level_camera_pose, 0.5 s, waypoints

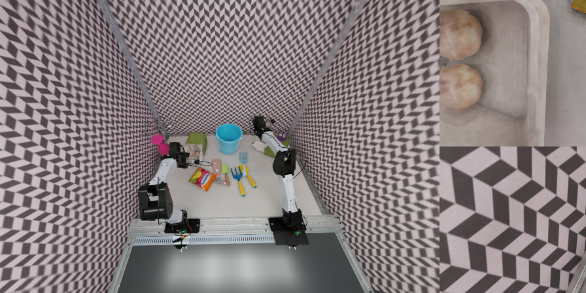R 316 683 793, 35 43 83, 45 70 -55, 93. L -243 742 497, 11 83 55, -13 56 -82, 54. Camera 875, -1 77 64, 100 2 0
R579671448535543583545570445093 L439686374511583555487556418054

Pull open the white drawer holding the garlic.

R579673448535545582545569444093 L439686374511583554487555418055
